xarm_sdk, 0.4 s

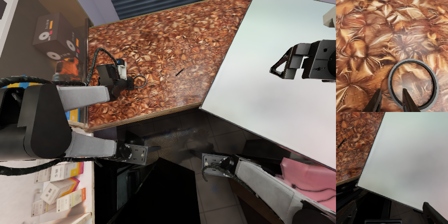R 276 -285 315, 46 -1 -89, -2 -100 0, 93. L 387 288 40, 70 2 -71, 3 -100 0, 31. Camera 65 -6 567, 28 10 -95, 12 -99 -7
right.set_servo_cartesian([276.4, -284.7, 314.8, -179.9, -27.6, -1.3])
right.set_gripper_position(850)
left.set_servo_cartesian([387.3, 287.5, 40.4, 179.7, -44.7, 1.9])
left.set_gripper_position(284)

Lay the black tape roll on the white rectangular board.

right.set_servo_cartesian([276.3, -284.7, 314.7, -179.9, -27.5, -1.3])
left.set_servo_cartesian([390.1, 289.6, 16.0, 180.3, -43.6, 1.4])
left.set_gripper_position(292)
